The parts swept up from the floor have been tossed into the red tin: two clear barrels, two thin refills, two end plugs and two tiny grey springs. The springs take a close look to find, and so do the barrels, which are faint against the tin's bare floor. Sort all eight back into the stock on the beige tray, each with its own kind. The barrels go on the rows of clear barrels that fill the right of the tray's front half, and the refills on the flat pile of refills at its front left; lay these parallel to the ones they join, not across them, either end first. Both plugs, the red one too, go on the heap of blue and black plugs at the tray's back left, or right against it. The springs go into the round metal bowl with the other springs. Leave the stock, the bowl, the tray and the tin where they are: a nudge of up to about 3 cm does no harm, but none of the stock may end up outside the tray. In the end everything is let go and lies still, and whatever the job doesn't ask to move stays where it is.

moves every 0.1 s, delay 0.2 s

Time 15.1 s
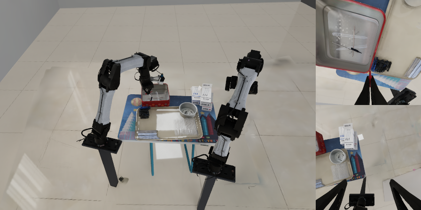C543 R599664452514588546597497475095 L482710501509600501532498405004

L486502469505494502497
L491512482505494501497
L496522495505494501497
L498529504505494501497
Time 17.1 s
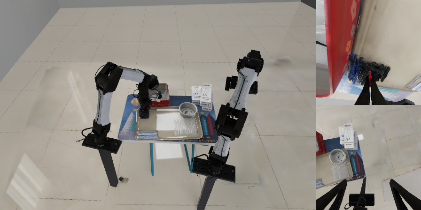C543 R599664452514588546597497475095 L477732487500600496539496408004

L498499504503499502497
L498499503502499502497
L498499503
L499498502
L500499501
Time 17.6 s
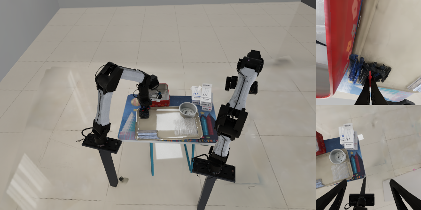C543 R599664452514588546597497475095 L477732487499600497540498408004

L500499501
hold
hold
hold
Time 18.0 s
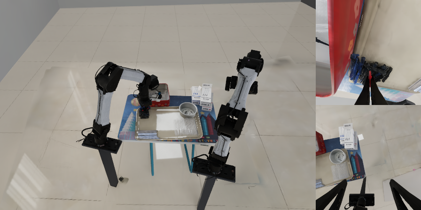C543 R599664452514588546597497475095 L477732488499600498540499408004

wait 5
L500499500500500500514
L500499500500500500511
L500489500503500498508
L500480500505500495500
L500463503506494494500
L501448505506487493500
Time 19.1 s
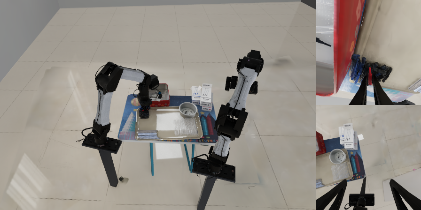C543 R599664452514588546597497475095 L477732488499600499540499408015

L502444515505480493500
L503447524503476494500
L501462532501474496500
L500476534499474497500
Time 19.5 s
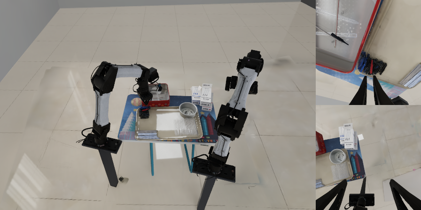C543 R599664452514588546597497475095 L480719492506600506550502413015

L498494524496480500500
L499504524496480500500
L501503529497480499500
L503500528499482498500
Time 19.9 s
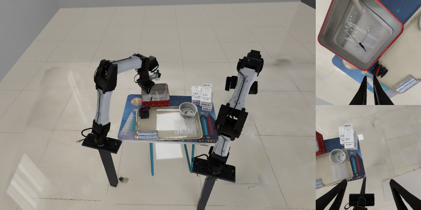C543 R599664452514588546597497475095 L482710504509599511568502427015

L503500533500481498500
L503502534499480498500
L503502530500482498500
L502507532500481499500
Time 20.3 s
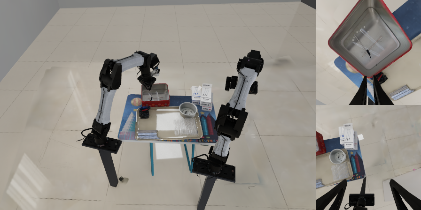C543 R599664452514588546597497475095 L484709514509599512580500440015

L501510532499479499500
L502508530500482499500
L500518529500480499500
L498526526500479500500
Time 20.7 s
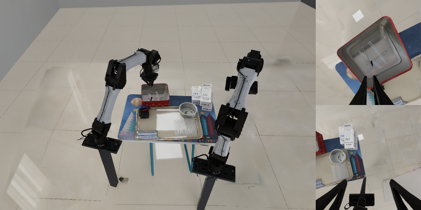C543 R599664452514588546597497475095 L487711526510598515590498456015

L499524523501481500500
L500528520502482500500
L500526517503483499500
L500524516504484499500
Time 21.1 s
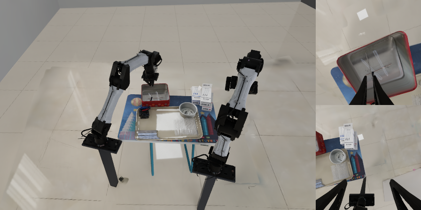C543 R599664452514588546597497475095 L488718532507598516596497472015

L499526512503486500500
L498524509502489501500
L498523506501492501500
L498520505500495501500
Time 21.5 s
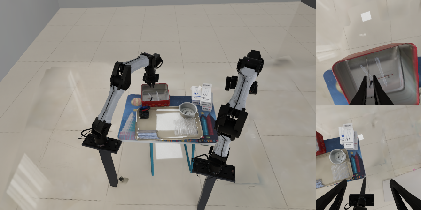C543 R599664452514588546597497475095 L489723536506598520599496485015

L498520503500496502500
L497520502499497502500
L497520501499498502500
L497520501499498503500
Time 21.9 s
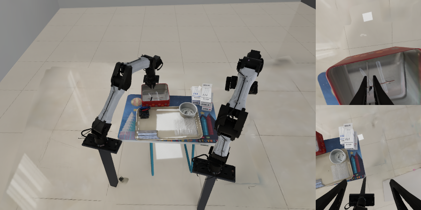C543 R599664452514588546597497475095 L489726537506598520599496490015

L496520501499498503500
L496517500499498502500
L496513500
L497510500
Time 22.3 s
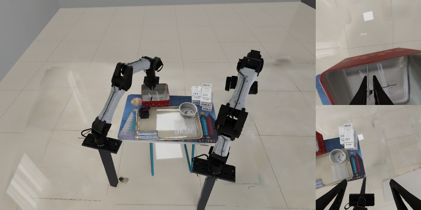C543 R599664452514588546597497475095 L489729537505598520600497491015

L497509501
L497509500
L497509500
L497508500
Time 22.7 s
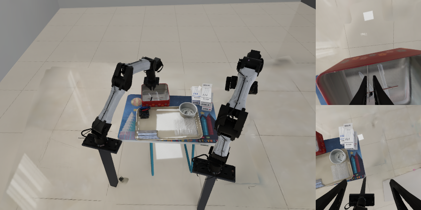C543 R599664452514588546597497475095 L489730537505598519600497491015

L497506500
L498504501
L498502500
hold
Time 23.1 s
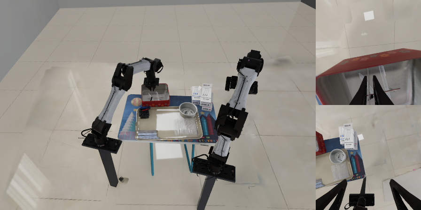C543 R599664452514588546597497475095 L488732537504598519600498492015

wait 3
L499501502
L498504504500499500500
L498507504499499501500
L499509503
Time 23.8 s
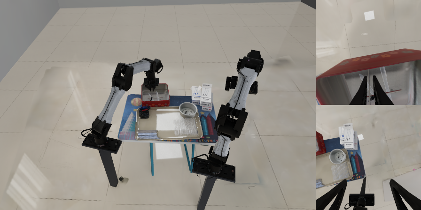C543 R599664452514588546597497475095 L488732537503598519600498492015

L501508503499500501500
L503505503
L504503504500500500500
L504503504
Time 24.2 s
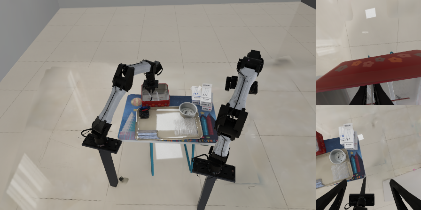C543 R599664452514588546597497475095 L487737537501599516600500493015

L503504503
L502505501499500500500
L502505501
L502505500
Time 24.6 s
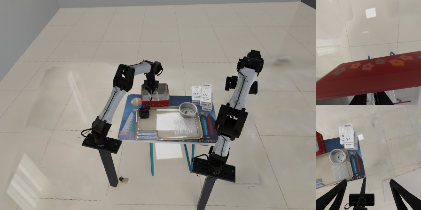C543 R599664452514588546597497475095 L487738538501599516600500493015

L502506500
L502506500
L502506499499501500485
L502506499499501500485
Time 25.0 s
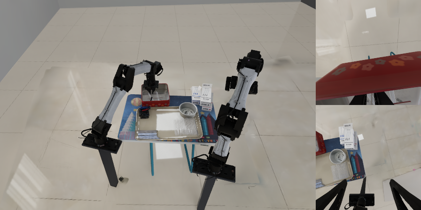C543 R599664452514588546597497475095 L487738538501599516600500493015

L503505498
L503505498
L503505497
L503505497
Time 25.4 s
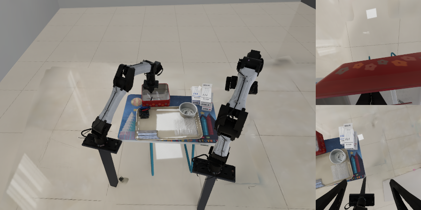C543 R599664452514588546597497475095 L487738538500599517600501494002

L502500497
L502494497500501499499
L501482497502501498499
L501470497504501497499
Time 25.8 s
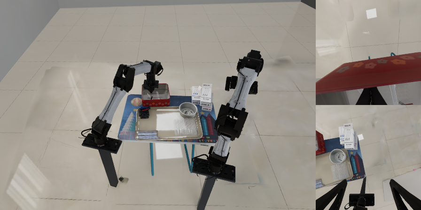C543 R599664452514588546597497475095 L487738539500598517600501494002

L501458497506501495499
L501446497507501494499
L501439498509501494499
L501433500510500493499
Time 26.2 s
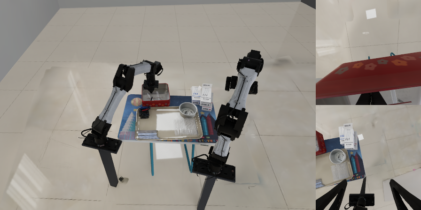C543 R599664452514588546597497475095 L487738538501599517600500494002

L500440500509500494499
L500449500508500495499
L499460498506500497499
L499465497505500497499
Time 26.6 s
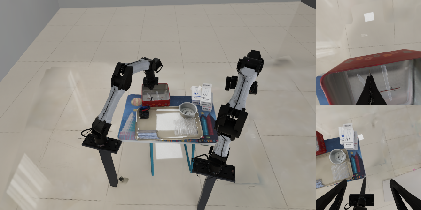C543 R599664452514588546597497475095 L488730538504598521600497493002

L499465498505500497499
L499464499505500497499
L500464500506500497499
L500468500505500497499
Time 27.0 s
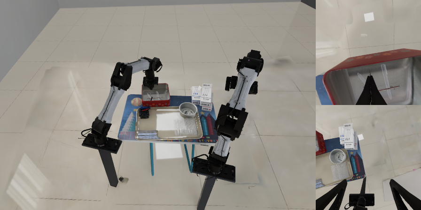C543 R599664452514588546597497475095 L487729538505598521600497493002

L500477500504500498499
L499489500
hold
L498506499
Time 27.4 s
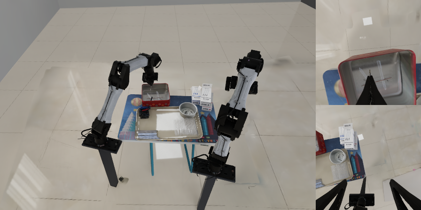C543 R599664452514588546597497475095 L488720538508596526600494493002

L499506500
L499505500
L500504501
L500504501
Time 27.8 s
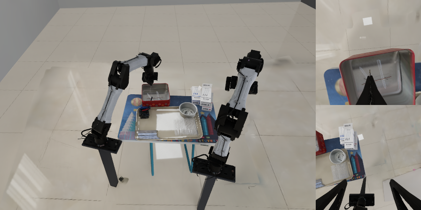C543 R599664452514588546597497475095 L487720538508596526600494493002

L500504501
L500504501
L500504501
L500504501
L501498491499505502499
L502492480499509502499
L503489467500515502499
L506481458503519501499
L510471464506519498499
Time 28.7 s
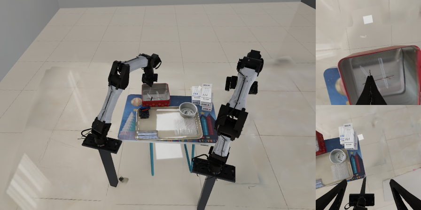C543 R599664452514588546597497475095 L486723534505597522599497490002

L513468468509520495499
L513474469508520494499
L510482468506519496499
L512484466506520495499
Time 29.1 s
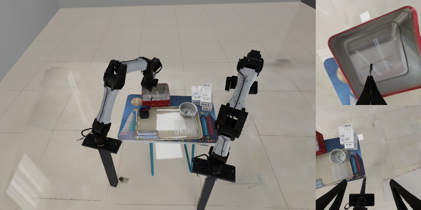C543 R599664452514588546597497475095 L487720520506598521596500472002

L514484464506522495499
L513484465505520494499
L515482465505521494499
L515484464505521493499
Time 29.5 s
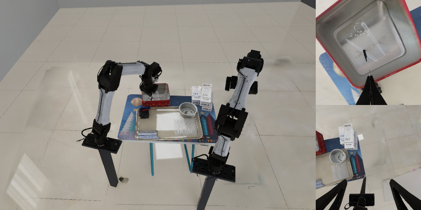C543 R599664452514588546597497475095 L487720507509597521589501455002

L513486465505520494499
L512487462504520494499
L513486462504521494499
L513487464504520494499
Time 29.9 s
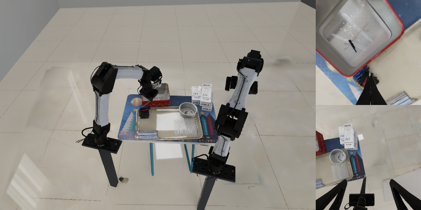C543 R599664452514588546597497475095 L488719495514597521579501439002

L513487462503520493499
L513488460503521493499
L511489462503519494499
L512489460502520493499
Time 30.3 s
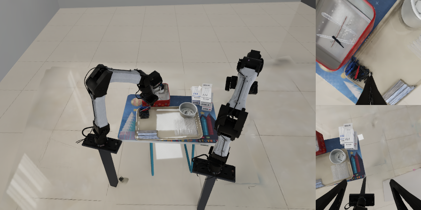C543 R599664452514588546597497475095 L489718482519596519566502425002

L512490460502520493499
L511491462502519493499
L512495460502520493499
L512497459501520493499
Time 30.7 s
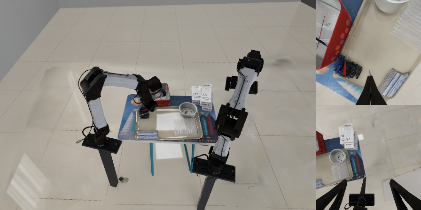C543 R599664452514588546597497475095 L491718469524596516550502414002

L512499462501519494499
L512504463500519493499
L512509465501520492499
L511511467500519492499
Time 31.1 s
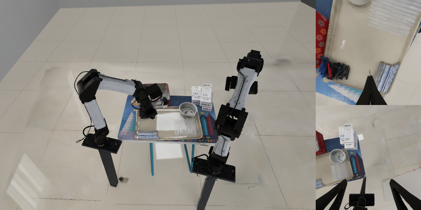C543 R599664452514588546597497475095 L492721457527596512533503406002

L513512474500516493499
L515509483499513493499
L515509488499511494499
L513511490499509495499
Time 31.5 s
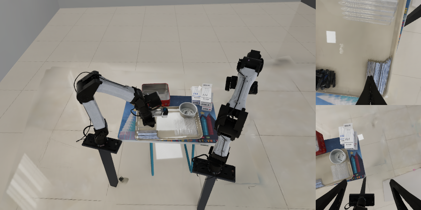C543 R599664452514588546597497475095 L491727448529595507517502401002

L510512489498509497499
L509507491498507496499
L509504493498505497499
L509504494498504498499
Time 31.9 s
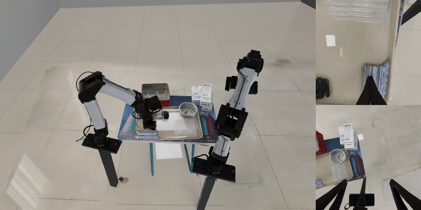C543 R599664452514588546597497475095 L492732446530595506510503401002

L508506494497503500499
L507507494497503501499
L508506494497503500499
L510501495497503498499
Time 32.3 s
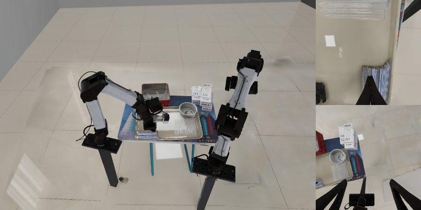C543 R599664452514588546597497475095 L493734445528596505509502400002

L511497496498503497499
L511495496498503496499
L511494496498502496499
L511494496498502496499
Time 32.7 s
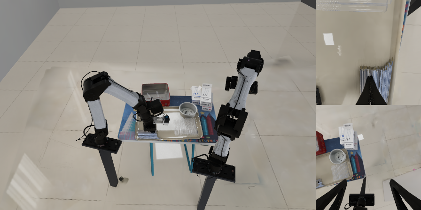C543 R599664452514588546597497475095 L492737445525597504508502400002

L511494496498502496499
L510494497498502496499
L508495498499502497499
L505497499
L502499499
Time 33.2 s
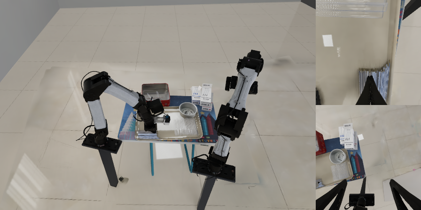C543 R599664452514588546597497475095 L494736444528596502507500400002

hold
hold
hold
hold
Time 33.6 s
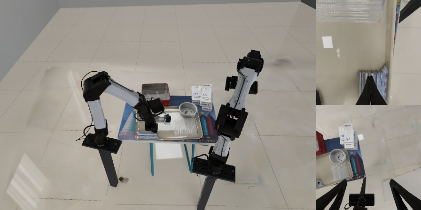C543 R599664452514588546597497475095 L495735444529596501506499400002

L499500501500500500519
L499500501500500500519
L499490501501500497514
L499480501502500493500
L499463505502493492500
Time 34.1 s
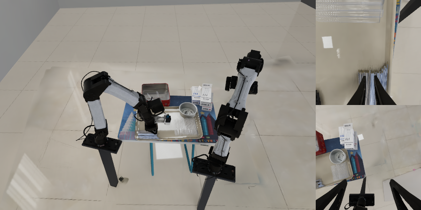C543 R599664452514588546597497475095 L495735444529596501506500400019

L497451509502487493500
L493452522500479497500
L491457535500474500500
L486471544499472503500
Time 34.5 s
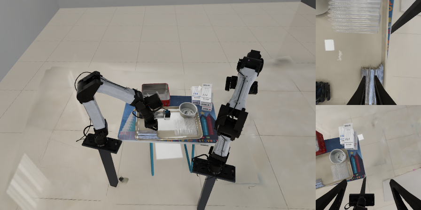C543 R599664452514588546597497475095 L497725445537593504510500400020

L482481547499473504500
L483490537499479505500
L485496537498480505500
L486499539498479504500
